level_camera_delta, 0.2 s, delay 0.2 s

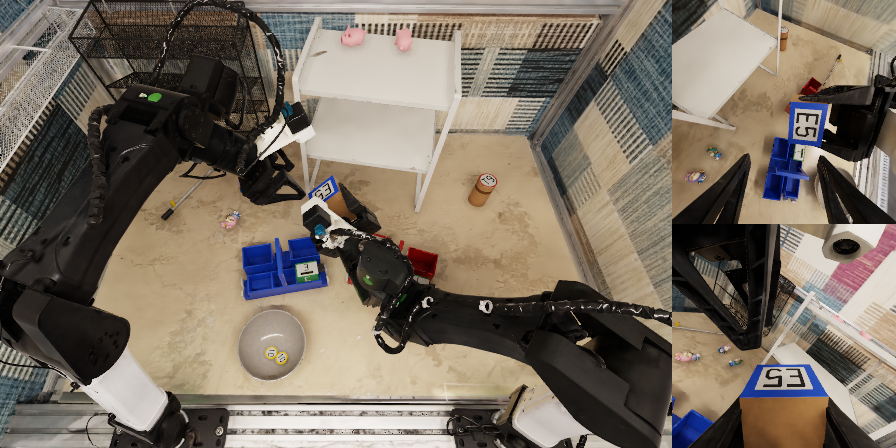R -15 501 353, -40 -5 92, 79 -53 31, 57. L -80 463 367, 65 74 16, 34 -11 -93, 66. Camera 744, -1 86 52, 100 1 0

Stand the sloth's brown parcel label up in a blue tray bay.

R498498500500499500489 L514492485495508488500
